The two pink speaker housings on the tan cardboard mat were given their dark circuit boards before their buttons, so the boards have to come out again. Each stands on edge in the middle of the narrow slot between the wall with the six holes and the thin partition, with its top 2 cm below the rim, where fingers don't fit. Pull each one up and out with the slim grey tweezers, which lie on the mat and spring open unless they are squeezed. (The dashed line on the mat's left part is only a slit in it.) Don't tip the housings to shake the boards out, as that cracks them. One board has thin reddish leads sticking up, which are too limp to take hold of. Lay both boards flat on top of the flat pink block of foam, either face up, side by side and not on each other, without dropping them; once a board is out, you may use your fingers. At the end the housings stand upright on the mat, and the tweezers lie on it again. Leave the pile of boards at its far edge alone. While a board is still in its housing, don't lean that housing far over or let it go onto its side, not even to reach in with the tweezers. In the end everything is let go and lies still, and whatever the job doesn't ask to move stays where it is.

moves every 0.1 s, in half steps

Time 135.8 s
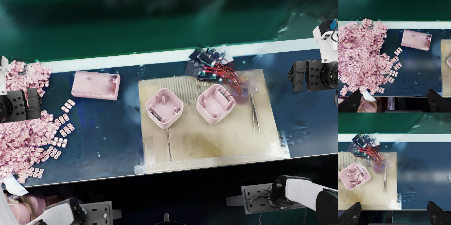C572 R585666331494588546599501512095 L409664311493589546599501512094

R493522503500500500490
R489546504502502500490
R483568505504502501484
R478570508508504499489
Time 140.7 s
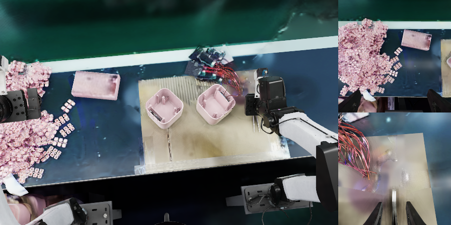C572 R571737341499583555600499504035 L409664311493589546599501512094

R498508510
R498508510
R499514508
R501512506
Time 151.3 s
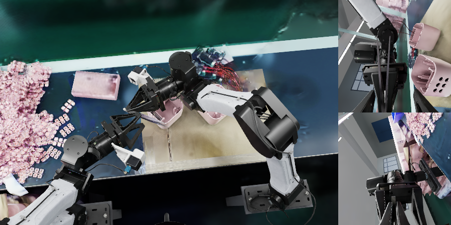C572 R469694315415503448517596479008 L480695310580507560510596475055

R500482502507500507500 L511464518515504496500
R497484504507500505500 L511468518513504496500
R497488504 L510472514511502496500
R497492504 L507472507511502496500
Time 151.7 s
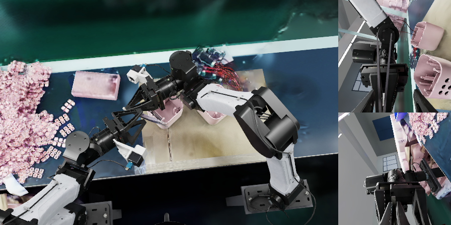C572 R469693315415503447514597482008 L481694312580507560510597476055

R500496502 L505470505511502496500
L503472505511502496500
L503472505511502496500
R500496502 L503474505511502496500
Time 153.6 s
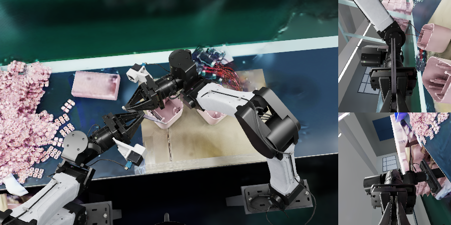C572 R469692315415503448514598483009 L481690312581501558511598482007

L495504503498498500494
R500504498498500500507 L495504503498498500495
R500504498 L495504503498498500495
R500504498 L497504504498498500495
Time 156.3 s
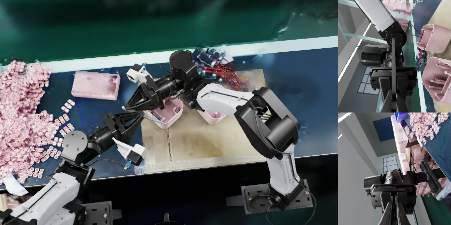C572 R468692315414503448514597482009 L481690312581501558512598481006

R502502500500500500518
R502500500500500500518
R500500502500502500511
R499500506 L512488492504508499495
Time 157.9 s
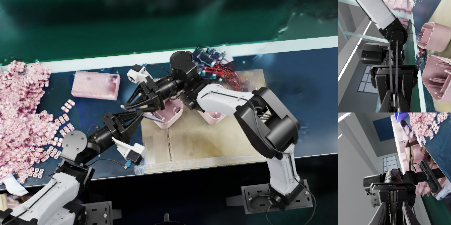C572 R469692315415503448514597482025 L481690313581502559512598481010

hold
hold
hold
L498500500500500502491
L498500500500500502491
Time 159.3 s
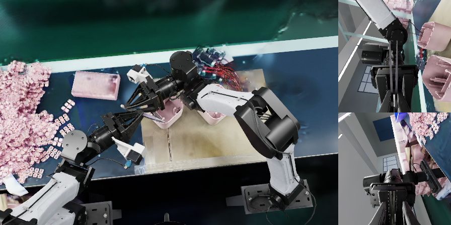C572 R469692315415503448514597482025 L481690313581502559511598481010

hold
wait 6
R506500513
R512502526
R520504548 L500502500497498508500
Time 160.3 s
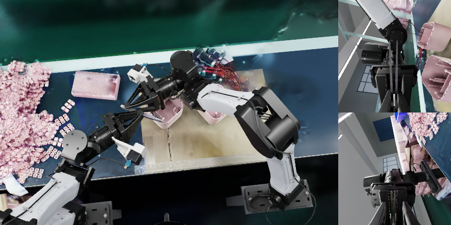C572 R469692316414503449514597482026 L481690313581502559511597480010

R527506567502498498500 L500502502495496515500
R531510566513502486500 L497500506491494529500
R534520552519506471500 L498506512487490540500
R548524528523508459500 L493522517479488549500
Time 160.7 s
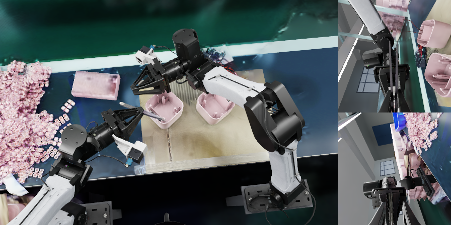C572 R473691329412508453516598488026 L481685314579510560502598480010

R566526517526512452500 L491540519472486556500
R591514513532514445500 L486552522470486560500
R612500511536516441500 L482552521469486562500
R625484505538514444500 L480550521472486560500
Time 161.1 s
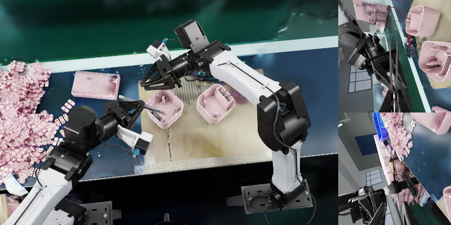C572 R482693334413534464537593498026 L481685318570535563481593470010

R623476492535510449500 L478550521474486558500
R592484483525504462500 L480544513480490547500
R588490484520504465500 L479540515480492545500
R587490488520506467500 L479532517482492544500
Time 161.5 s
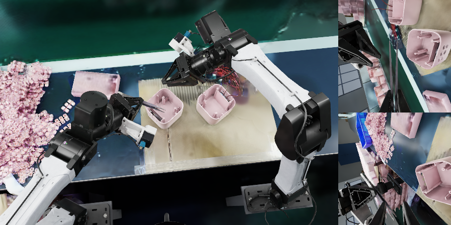C572 R497690334420555476554584509026 L480689321557555561463583459010

R587484490519506469500 L485524518485492540500
R595476492519508469500 L485520518487494540500
R596478486519508469500 L483522515485494540500
R596482484518508468500 L483520517485494540500
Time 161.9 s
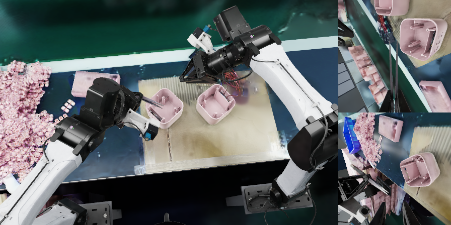C572 R510685334427568488566574515026 L479689325544567559451573453010

R600482482518508468500 L483520517485494540500
R600482482516508468500 L484520513485494540500
R601484481516506468500 L484522513485494540500
R576492480508504475500 L483522507488494533500
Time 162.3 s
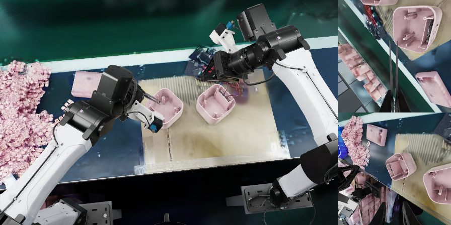C572 R524681334437577501576562519026 L478690329530577556442562447010

R576490480508504475500 L483522507488496533500
R581490479508504475500 L483520507486496534500
R593484479513506472500 L486518512486496536500
R574484480510504477500 L487516508489496531500
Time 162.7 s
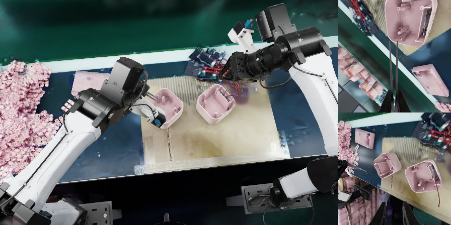C572 R536678334446584510583552519026 L478691332519583553436551443010

R575484478510502477500 L484522501486496532500
R581486479510504475500 L484522501486496534500
R592482481513506474500 L487520506486496536500
R574484482510504477500 L487520504487496530500
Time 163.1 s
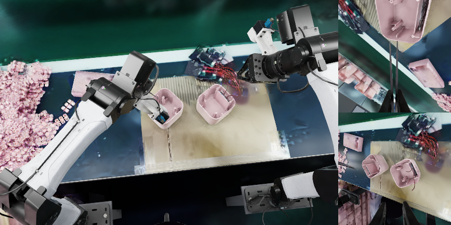C572 R548675333456588520589541518026 L478692334507587550431540439010

R572482480510502477500 L484522499486494532500
R576484482510504475500 L482522497484494534500
R588478484513506474500 L486524500483494538500
R571478486512504478500 L484522497484494532500
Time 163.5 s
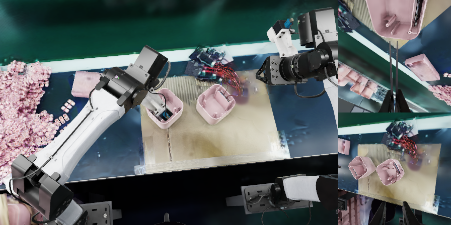C572 R560673332467590528594529516026 L478693335495589546428529436010

R572476484512502478500 L481526493484494534500
R573476488514502476500 L480526488484492536500
R579474489517504474500 L484524489484492536500
R565474489514502478500 L486524489486494532500
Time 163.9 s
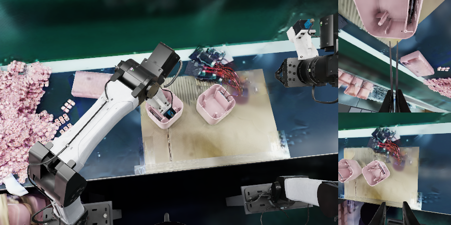C572 R571670332478591536597518514026 L478695336483590541428517433010

R554478491512500480500 L482524485487494530500
R546484494509500483500 L480520484487496528500
R543486495509502485500 L484518487487496526500
R535484496508502487500 L484518487487496526500
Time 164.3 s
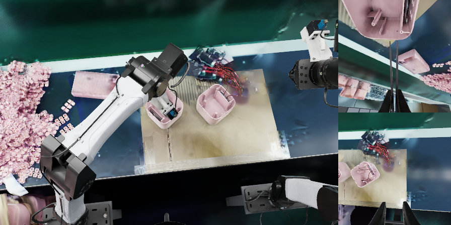C572 R579668331487590541599509513026 L478697336474589538428509431010

R527486496508500489500 L484518487488498524500
R523488498506500491500 L484516487488498522500
R522490500506500491500 L484514487490498521500
R520490499505500493500 L486514487491498519500
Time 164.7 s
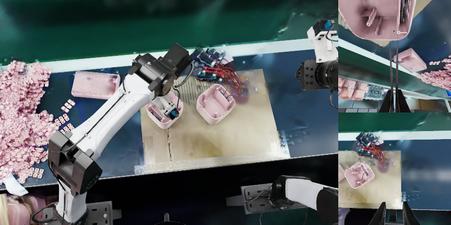C572 R582667331491589544599504512026 L478698336469588536429504430010

R520490499505500493500 L486516487491500519500
R516490499505500493500 L488516488491500519500
R510494500505498495500 L488514490491500517500
R506494499 L488512490491500515500
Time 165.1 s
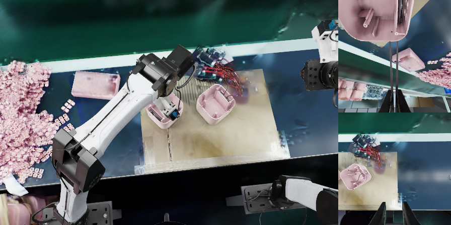C572 R584666331494589546599501511026 L478698335466587535430501429010

R504498499 L488510490492502513500
L488510490492502513500
L489510492494502511500
L493508495495502507500
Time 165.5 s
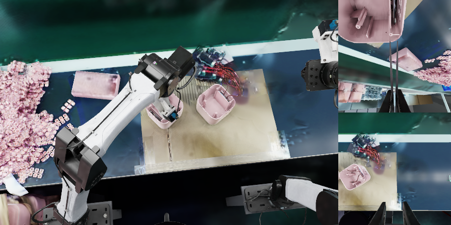C572 R585666331494588547599501512026 L477699334463587533430496429010

L496502497
hold
hold
hold
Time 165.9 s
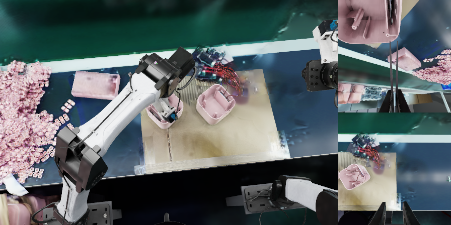C572 R585666331494588547599500512026 L476700334461587532429495429010

hold
L502502500
L504506499
L509512497
L511520496
L515526494
L513530494
L511526496
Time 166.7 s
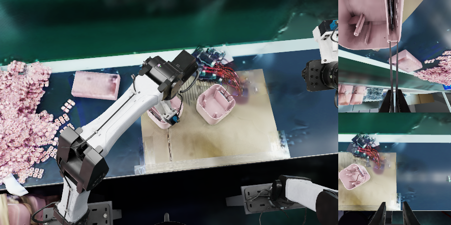C572 R585666331494588547599500512026 L478701333462587532428494431010

L509524495
L507524495
L505524495
L505524493
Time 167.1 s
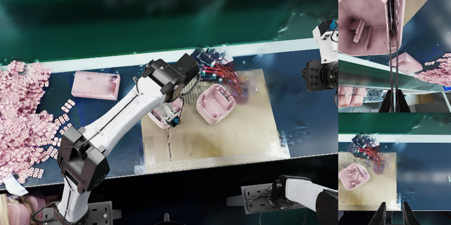C572 R585666331494588547599500512026 L479704332461587532428493431010

L505522493
L503518492
L503510496
L502504498505496497500
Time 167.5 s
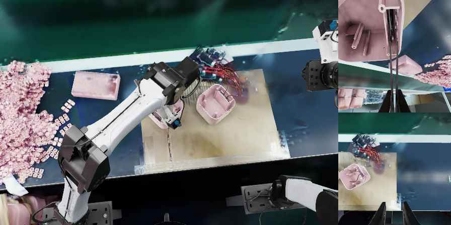C572 R585666331494588547599500512026 L479706332461587531428493431010

L502502498505496497500
hold
hold
hold
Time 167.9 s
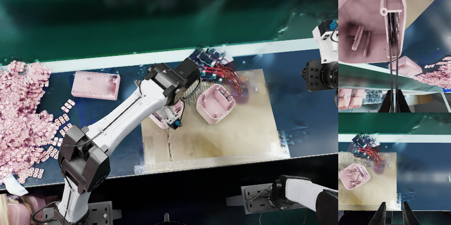C572 R585666331494588547599500512026 L479707331461587531429493430010

hold
L500494500
L500492500
L498492500
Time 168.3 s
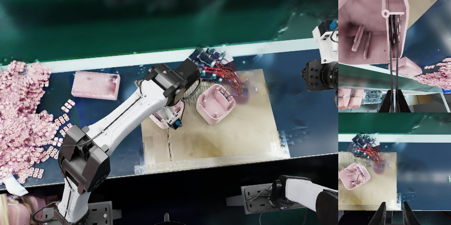C572 R585666331494588547599500512026 L480708331461586531430494429010

L498490500
L500492500
hold
hold
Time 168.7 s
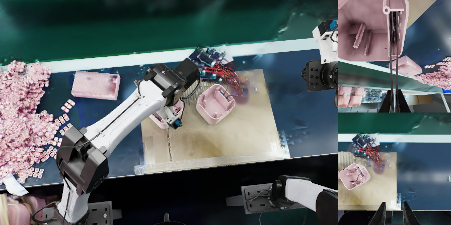C572 R585666331494588547599500512026 L480706331462586532430495429010

hold
L500502500
L498502498
L498504498
L499506496
L501508494
L503510494
L503508496
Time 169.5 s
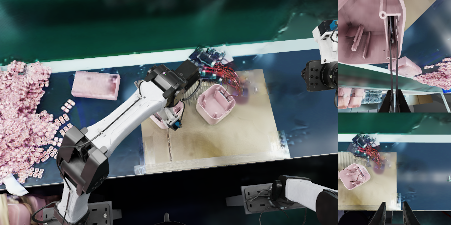C572 R585666331494588547599500512026 L480707331461586532429494430010

L503508496
L502508498
L502506498
L503506496
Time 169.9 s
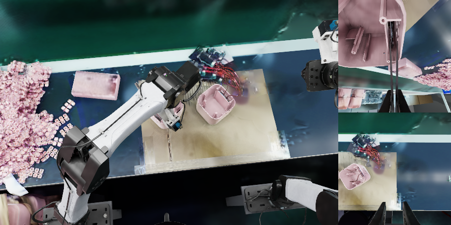C572 R585666331494588547599500512026 L480708330461586532429494430010

L503506496
L503508496
L502506498
L502506498
